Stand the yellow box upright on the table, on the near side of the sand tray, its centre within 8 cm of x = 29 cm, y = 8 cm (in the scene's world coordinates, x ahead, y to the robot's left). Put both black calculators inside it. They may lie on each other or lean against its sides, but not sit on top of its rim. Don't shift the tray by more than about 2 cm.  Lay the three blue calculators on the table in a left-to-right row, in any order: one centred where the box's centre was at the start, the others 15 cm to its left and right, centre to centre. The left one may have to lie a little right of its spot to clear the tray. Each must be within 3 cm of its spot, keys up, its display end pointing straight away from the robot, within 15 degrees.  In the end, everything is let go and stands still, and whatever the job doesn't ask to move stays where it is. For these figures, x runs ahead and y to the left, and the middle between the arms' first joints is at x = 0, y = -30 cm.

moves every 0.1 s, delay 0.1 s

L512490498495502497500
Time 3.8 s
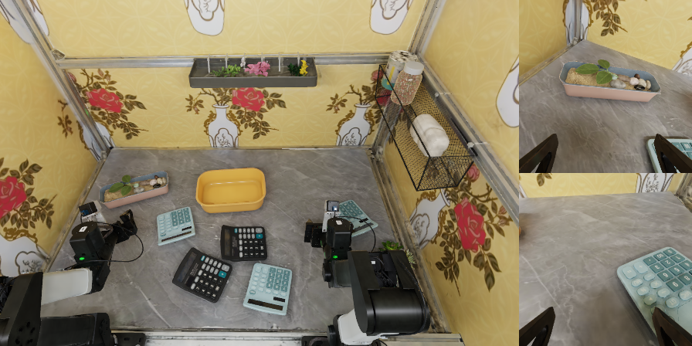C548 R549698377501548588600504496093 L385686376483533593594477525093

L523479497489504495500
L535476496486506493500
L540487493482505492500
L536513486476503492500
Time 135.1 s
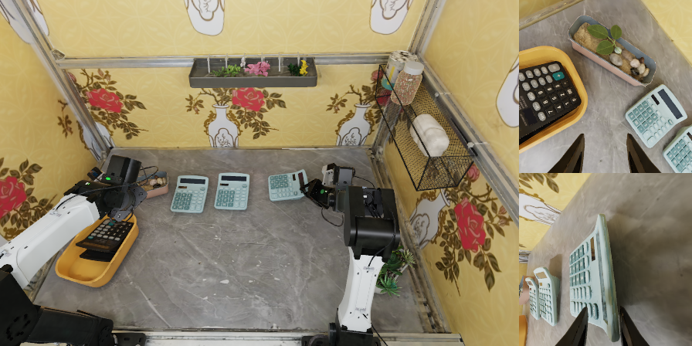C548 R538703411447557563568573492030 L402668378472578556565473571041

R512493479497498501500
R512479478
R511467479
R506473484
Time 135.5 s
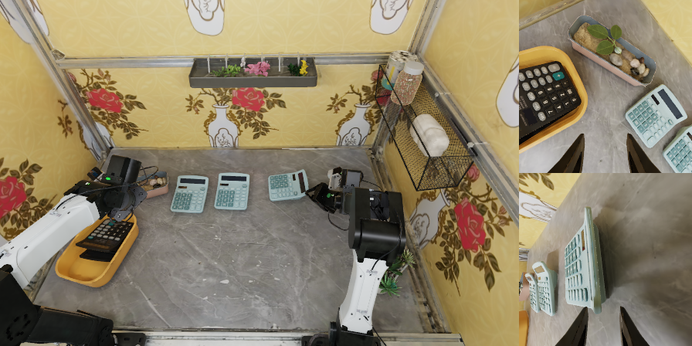C548 R543699407447558562568573491030 L402668378472578556565473571041

R501486487
R497499489497498501500
R497503490496499501500
R497502492497499501500
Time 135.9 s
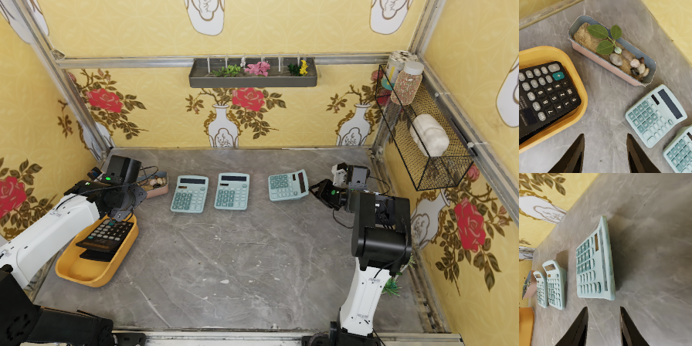C548 R544696405446557562568573492030 L402668378472578556565473571041

R498500493
R499498496
R499496498
R500497500
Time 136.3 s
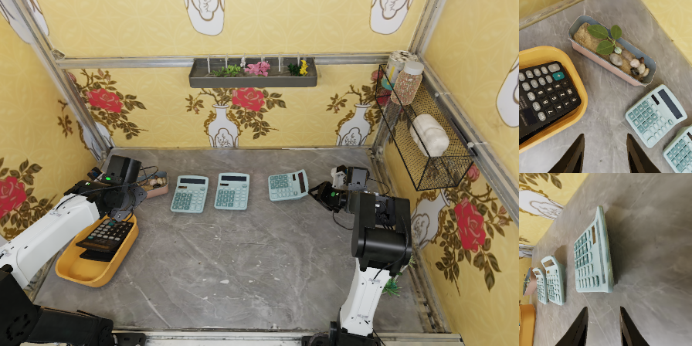C548 R543696404445558560568573491030 L402668378472578556565473571041

hold
hold
hold
R498493501502508499500
R495486501503516499500
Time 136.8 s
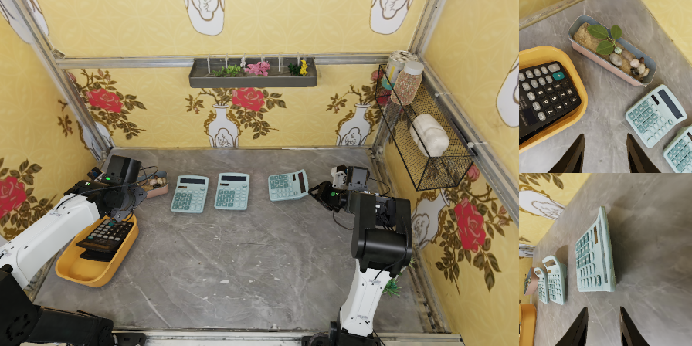C548 R543696403446558561568573490030 L402668378472578556565473571041

R495483503505523498500
R494481509507526497500
R498485513508529497505
R502489513508531497505
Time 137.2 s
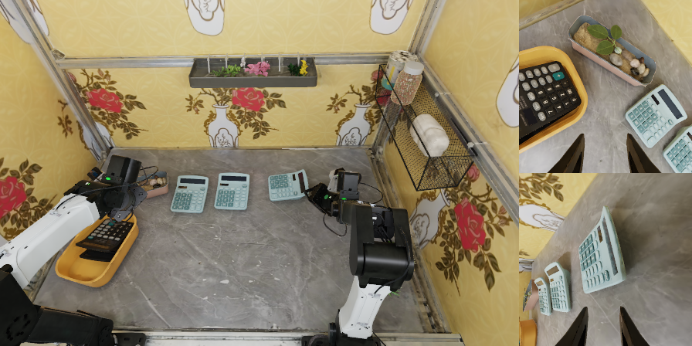C548 R538692400459558571567572480032 L402668378472578556565473571041

R504490513508532497506
R505488513509533497500
R506488512510534498506
R507488511510534498500
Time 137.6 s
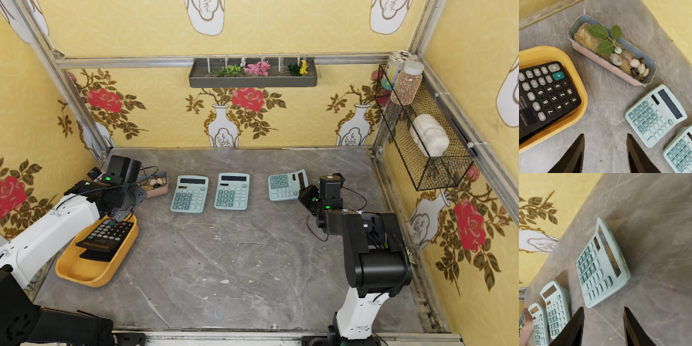C548 R535692401480556580563570467039 L402668378472578556565473571041

R509490510510534498507
R510491509510535498505
R510496508510535498507
R510502507509535497505
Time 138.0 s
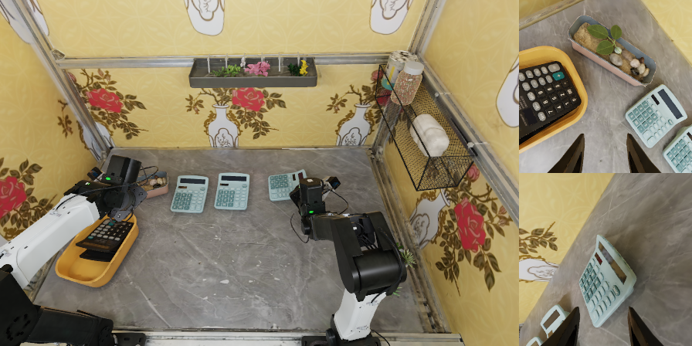C548 R533690402503551586555571456048 L402668378472578556565473571041

R511506508507532497500
R512503510508529498500
R512499511509527499500
R510499509508521499500
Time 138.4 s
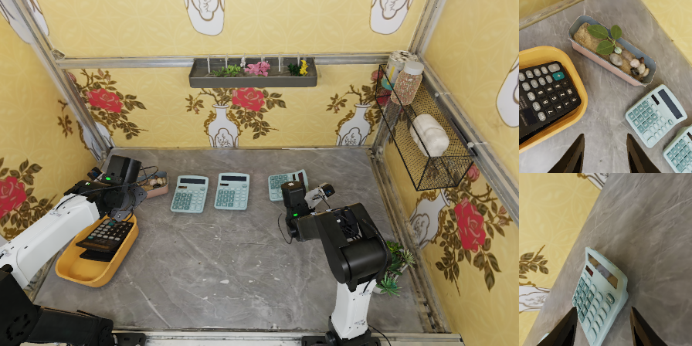C548 R534694403525548584546571447050 L402668378472578556565473571041

R508499506506515499500
R507498504505511499500
R505497504504508499500
R502498505504506499500
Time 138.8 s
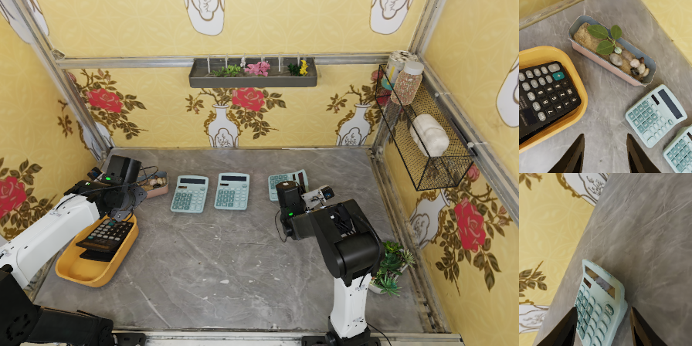C548 R536694404532545583541572445050 L402668378472578556565473571041

R501499505503505499500
R500499504502504499500
R501499502502503500500
hold
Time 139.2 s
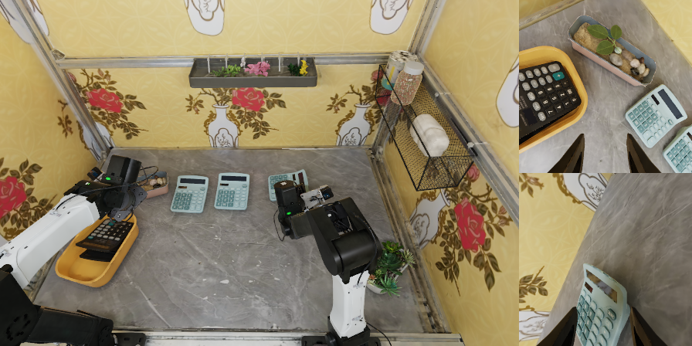C548 R536693405536543583540573445050 L402668378472578556565473571041

hold
R500502500
R499502499
R499502499
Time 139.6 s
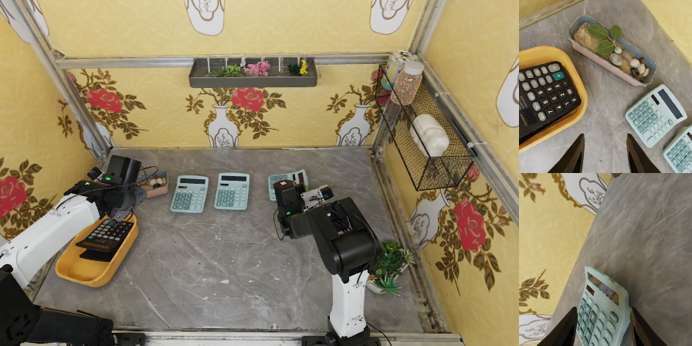C548 R536693405537542583539574445050 L402668378472578556565473571041

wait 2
R501516502
R502531504499501500500
R502530503
R505520504
R506504507
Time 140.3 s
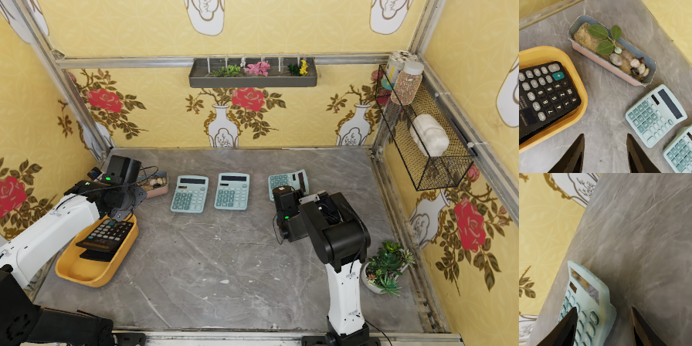C548 R536703406537545581540572443050 L402668378472578556565473571041

R507501510503501501500
R507504512
R509504516
R509503520
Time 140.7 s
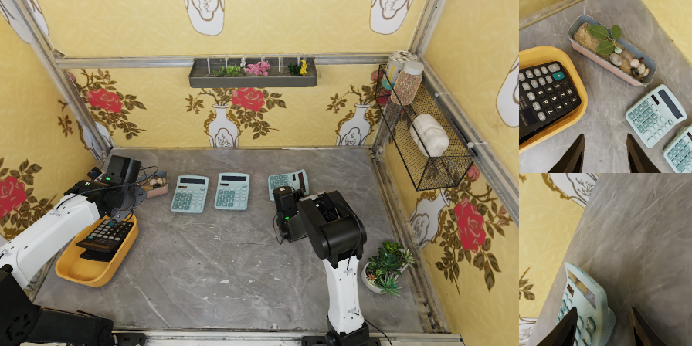C548 R537704408538543582538573444050 L402668378472578556565473571041

R508504517
R508507513
R506508505499498500495
R506507502499498500495
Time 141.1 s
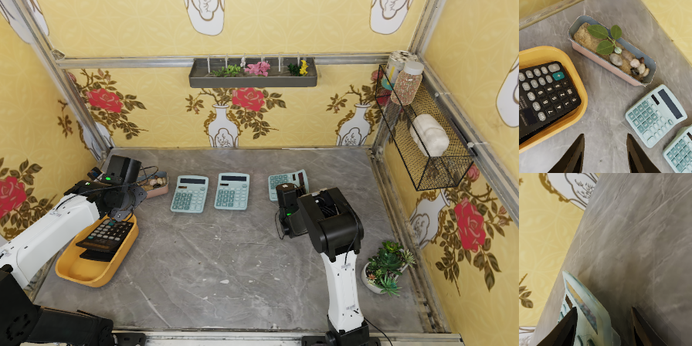C548 R539706412539542582538574444049 L402668378472578556565473571041

R504503502499498500472
R503502502499498499474
R500498499499498499467
R497495497498498499479
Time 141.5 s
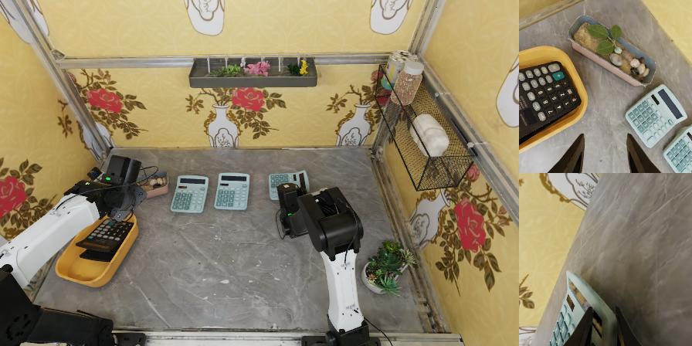C548 R539704414538539584537577448018 L402668378472578556565473571041

R495493491495498498483
R495497484490499496488
R493499480488499495490
R491500480487500495493
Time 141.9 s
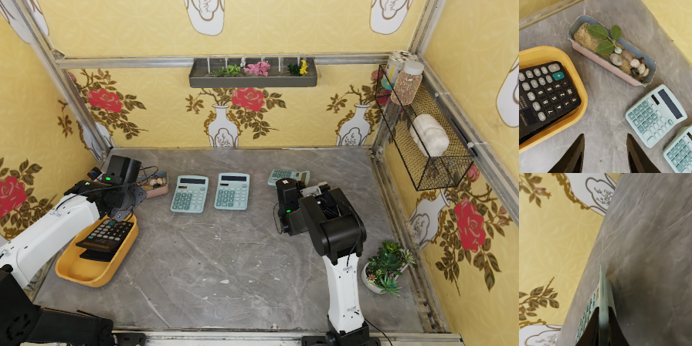C548 R536696414537535586536580452008 L402668378472578556565473571041

R489496484488499496493
R487490489490499497493
R492479492492499498493
R497468494495500499493
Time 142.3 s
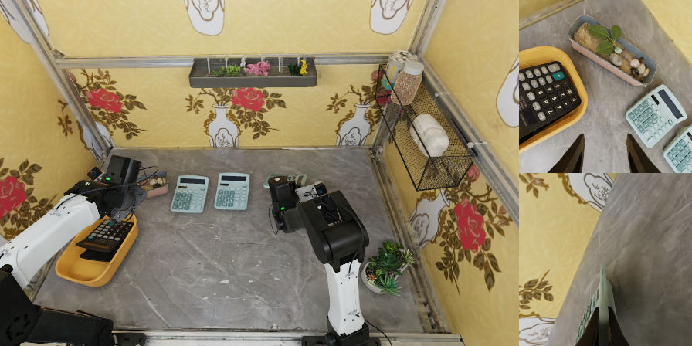C548 R532694411537541583539574446008 L402668378472578556565473571041

R501471496
R501474499
R501480501
R501483501
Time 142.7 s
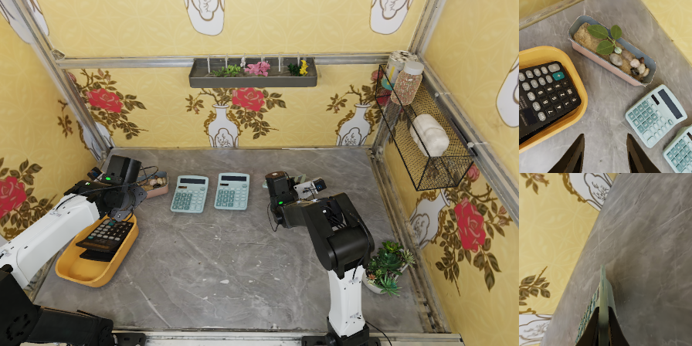C548 R532691410538545581540570442008 L402668378472578556565473571041

R500481502504500502493
R500480503505500502493
R500481503505500502493
R500485503504500502493
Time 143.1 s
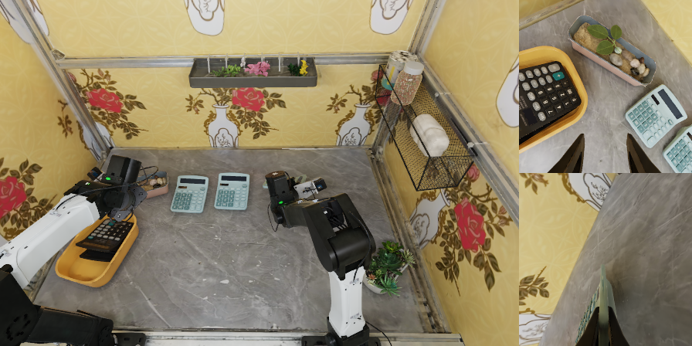C548 R532689410538544581540571442008 L402668378472578556565473571041

R500492503
R500497502
hold
hold
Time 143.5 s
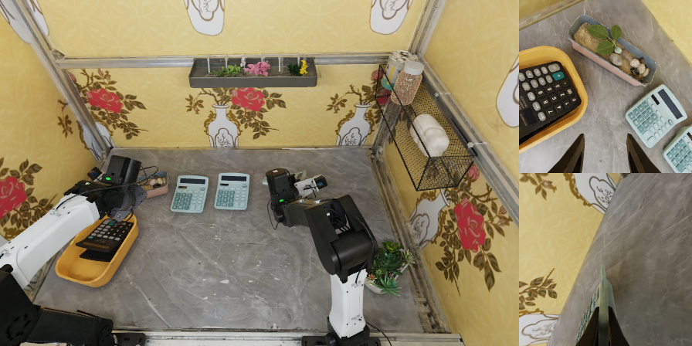C548 R532687410538543582539573444008 L402668378472578556565473571041

hold
R498490503500493500493
R496480504500486500493
R493476506500479500493
R494478507500475499493
R491491506498472498493
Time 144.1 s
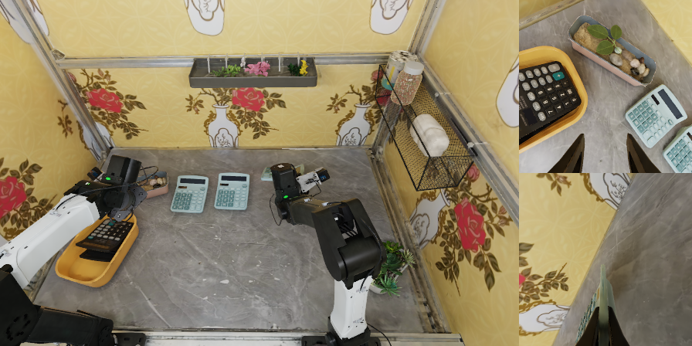C548 R531677413525541588545576452008 L402668378472578556565473571041

R488503504496470497493
R484508504496469497493
R483506504497468497493
R482503504498468498493
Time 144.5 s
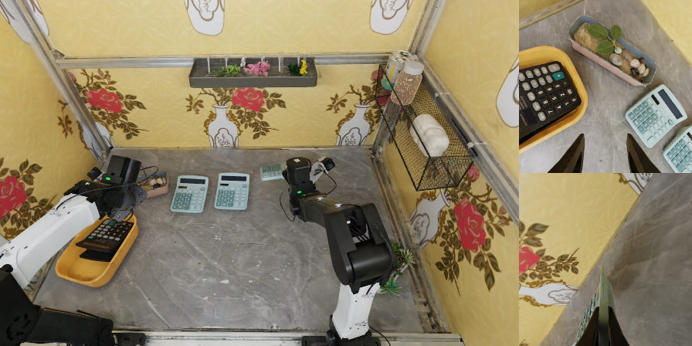C548 R530677415503543590556574463008 L402668378472578556565473571041

R481502504499468498493
R480501505500468499493
R479500507501467499493
R479505507500467499493
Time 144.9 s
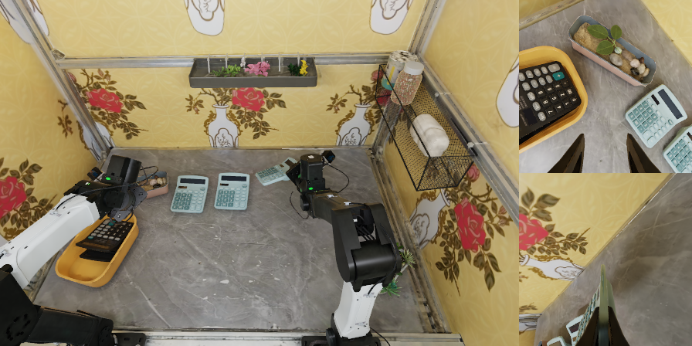C548 R528674418481542589564574479008 L402668378472578556565473571041

R480513506498467498493
R480521503496467498493
R480522501495467498493
R480523500495467499493
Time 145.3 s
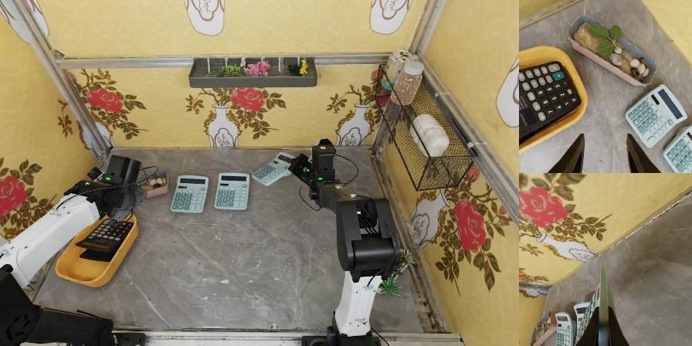C548 R526674422459542581568573498008 L402668378472578556565473571041

R480522499496467500493
R481524498496467500493
R482526496495467500493
R483527494494467500493
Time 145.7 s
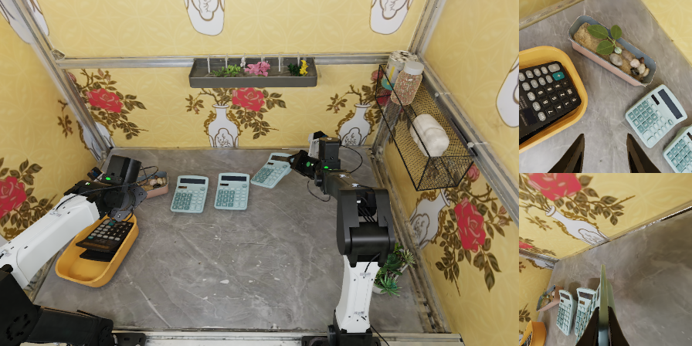C548 R523675426440542568568571516008 L402668378472578556565473571041

R484528492494467501493
R484530490493467501493
R485533487492467502493
R486536485491467502493
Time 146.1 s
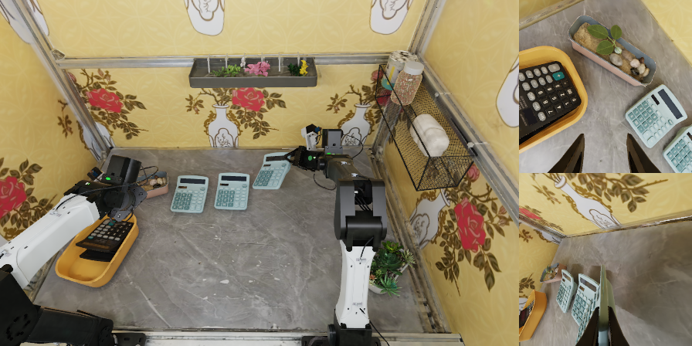C548 R520677430426544550564568535008 L402668378472578556565473571041

R487538482490467503493
R490542477490475504493
R492544472488483505493
R493542470487489506493
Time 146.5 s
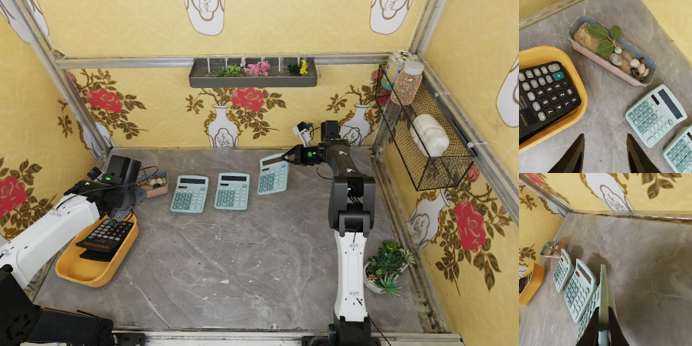C548 R519684432418547533558566549008 L402668378472578556565473571041

R494536477489492507493
R495535481490494507493
R495535482489495507493
R497535484490496507493
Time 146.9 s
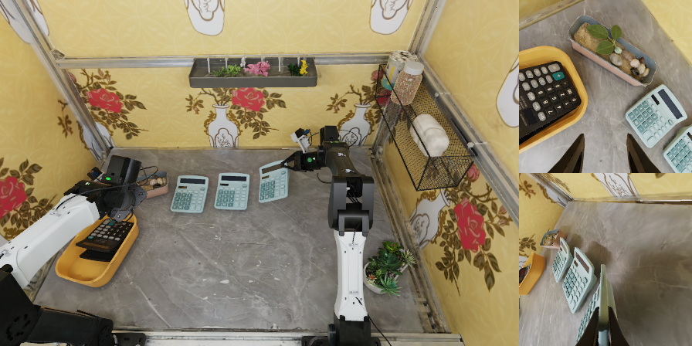C548 R518688430417548529556566550008 L402668378472578556565473571041

R499534487491496508493
R500534489491496508514
R501534490491496507506
R501534491492497506507
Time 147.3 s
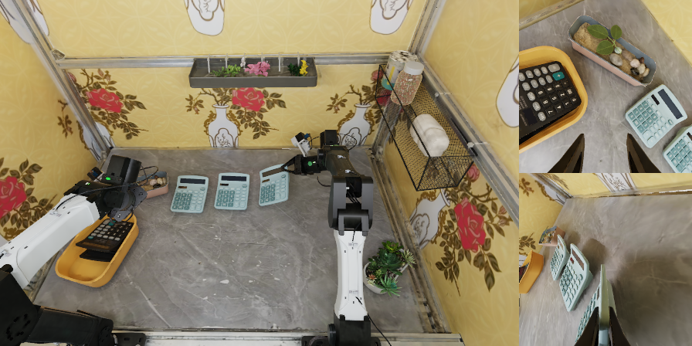C548 R519693430417548528555568549017 L402668378472578556565473571041

R499531491493497506500
R497529492493497506505
R497532492493496506500
R496535492492496506506
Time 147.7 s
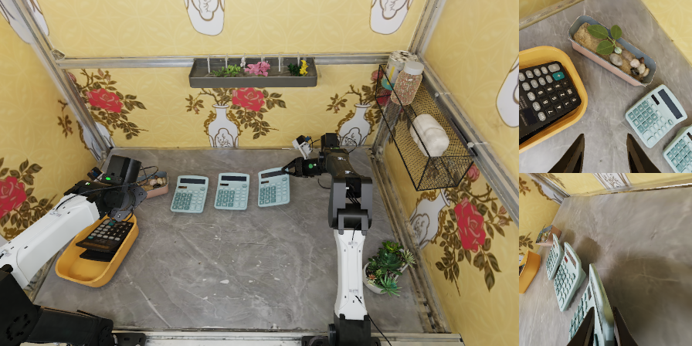C548 R520696431417547528555568549019 L402668378472578556565473571041

R495535492493497506500
R495528490493497506507
R495522489493497506505
R495522487492497506510
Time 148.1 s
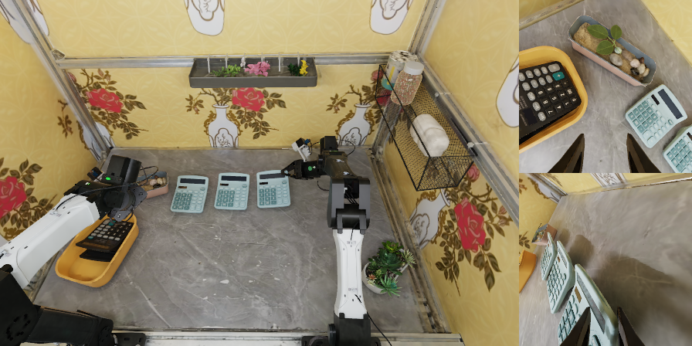C548 R520700432417547529555567550027 L402668378472578556565473571041

R494522486491497506507
R494522486491497506515
R494522485491497506511
R500518485491497505506
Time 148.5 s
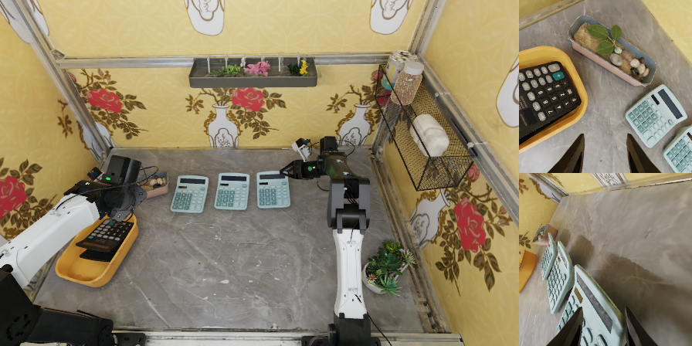C548 R519701432415546527553569550045 L402668378472578556565473571041

R507511486493498503500
R516501488495499502500
R522492490
R519491493
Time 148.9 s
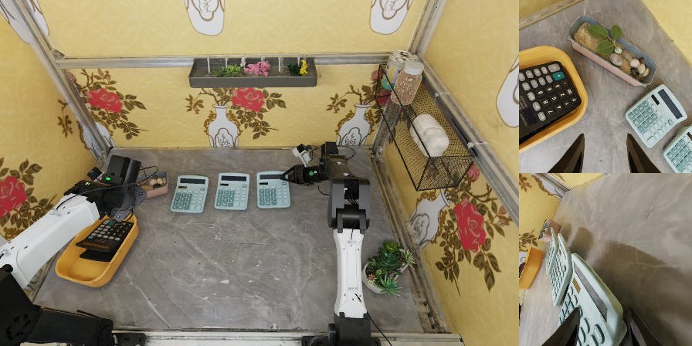C548 R522704428414545524550574545045 L402668378472578556565473571041

R518477494
R516463494
R511467494
R506476494
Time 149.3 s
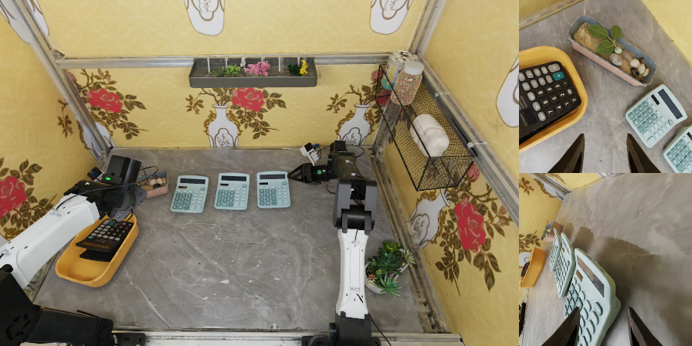C548 R528699428414544524550574545045 L402668378472578556565473571041

R503485494
R500485496
R500484498
R500484499
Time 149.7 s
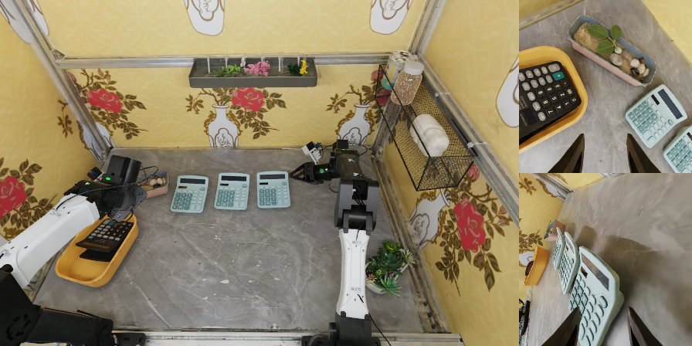C548 R528699426413545522550575543045 L402668378472578556565473571041

R501484500503499500500
R501485500503499500500
R501487501503500500500
R501491500
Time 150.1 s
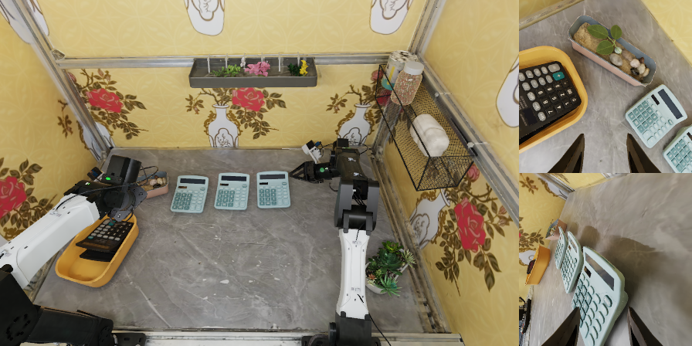C548 R528696426413544522549574545045 L402668378472578556565473571041

R501496500
R501503500
R501509499
R501510499
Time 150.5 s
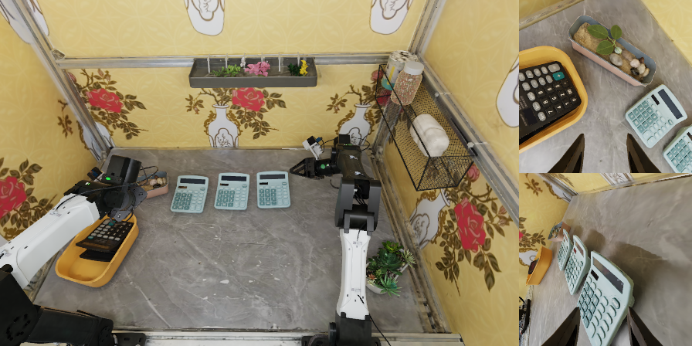C548 R528693426413544524550573547045 L402668378472578556565473571041

R500509499
R500506500
R500505500
R500504500
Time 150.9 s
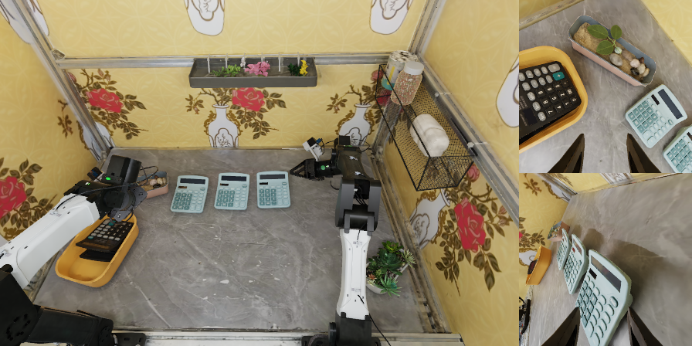C548 R528694426413544524550573547045 L402668378472578556565473571041

R500504500
R499505500
R500504500
R500504500
R500504500
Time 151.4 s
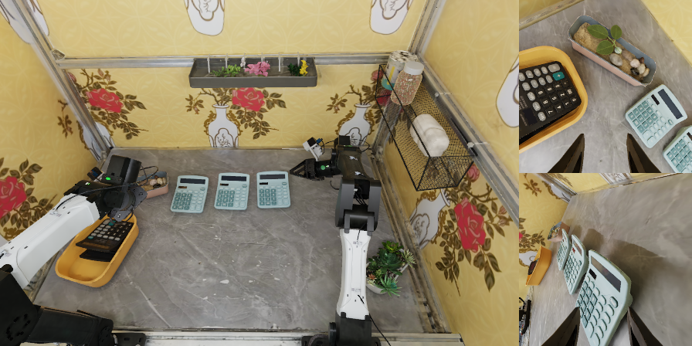C548 R528694426413544524550573546045 L402668378472578556565473571041

R500504500
R500504500
R501489491499500500512 L500486491500500500512
R502474482499500499512 L499471482500500500512
R504453472500500499540 L498451472500499500540
R506427469504500499537 L498435466502499500540
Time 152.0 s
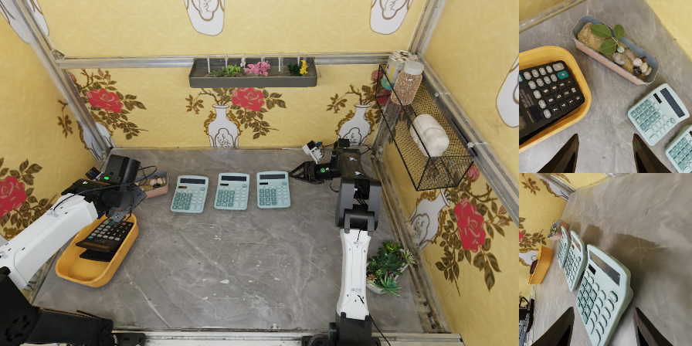C548 R528695421413544520549577541073 L402663375472579555565473571069

R506431479507499499520 L498452471501499501524
R504451487507499499500 L497478478498499502500
R501478492503499499500 L496501485494499502500
R499491494 L498505491495500502500
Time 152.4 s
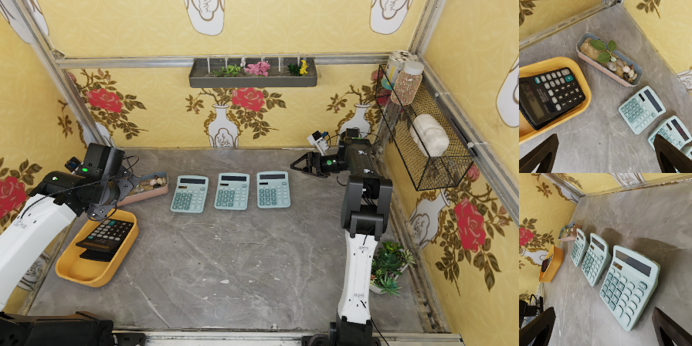C548 R530679418413544523550574545092 L401650369472577557564470571092

R499491496 L499502495497500501500
R499491497 L500501497
R499491497
R499491498
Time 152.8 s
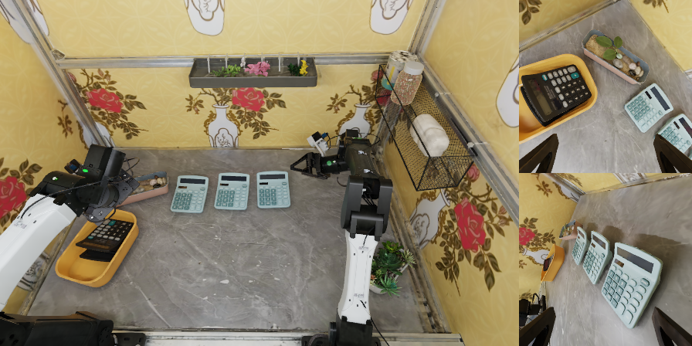C548 R530679417413544522550575544092 L401651368472578555564473571092

R499492499
R500493499 L500498501
R500496500 L500498501
L500498501
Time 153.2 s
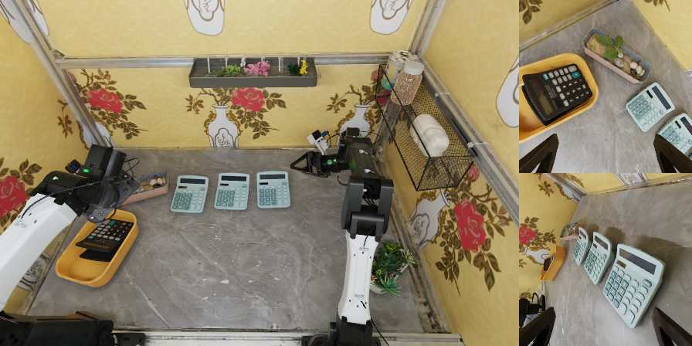C548 R530677417413544523550573546092 L401651368472579555565473572092

hold
R500502500
hold
hold
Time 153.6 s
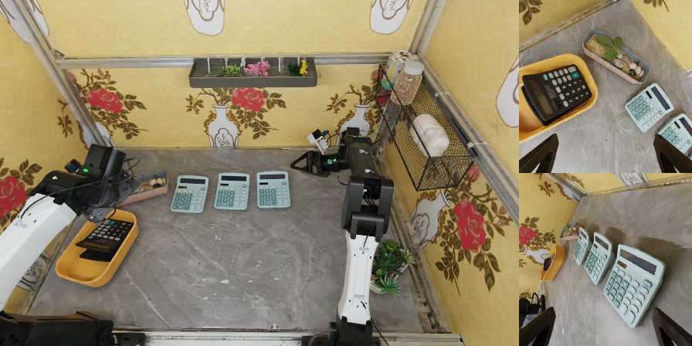C548 R530677416413544523550573546092 L401650368472578555564473571092

hold
hold
hold
hold
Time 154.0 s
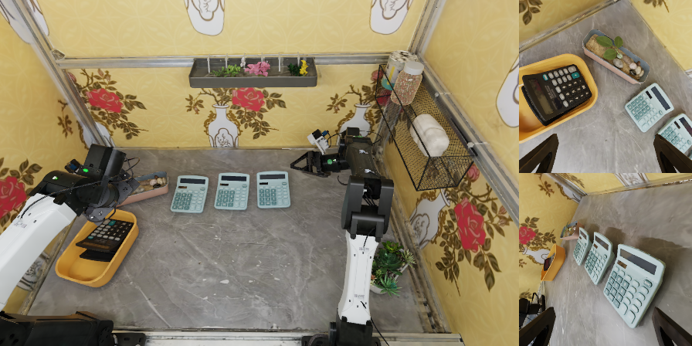C548 R530677416413544523550573546092 L401650368472578555564473571092

hold
hold
hold
hold
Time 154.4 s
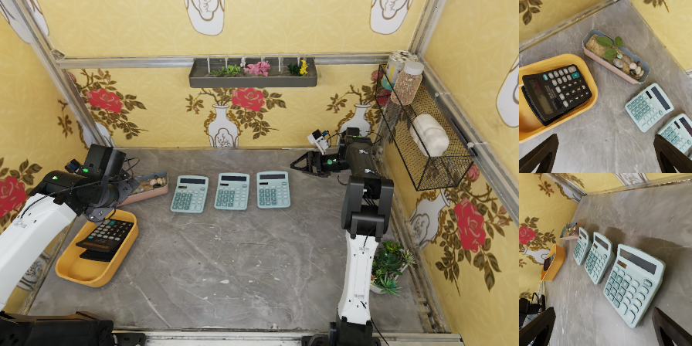C548 R530677416413544523550573546092 L401650368472578555564473571092

done
